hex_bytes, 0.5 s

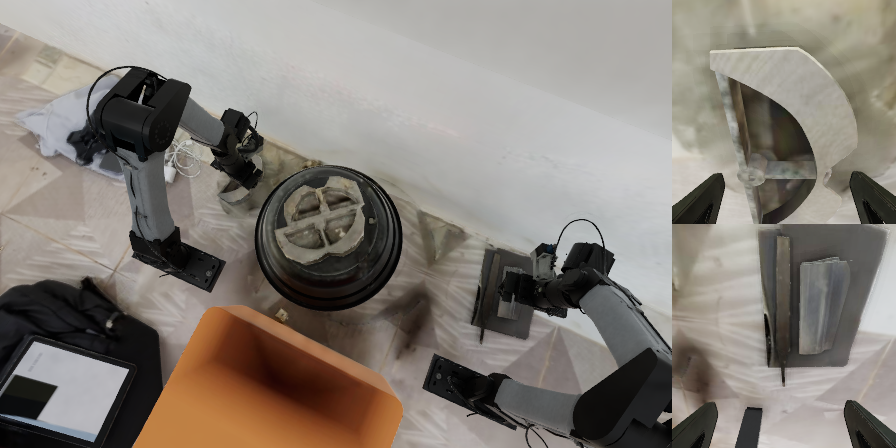R 442 822 10, -1 100 -1, 96 1 -28, 91. L -282 953 359, -1 100 -3, 83 -1 -55, 91. Camera 997, 0 98 22, 100 0 0

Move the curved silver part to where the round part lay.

80080080080080080000065984F41D7FE8057F9000
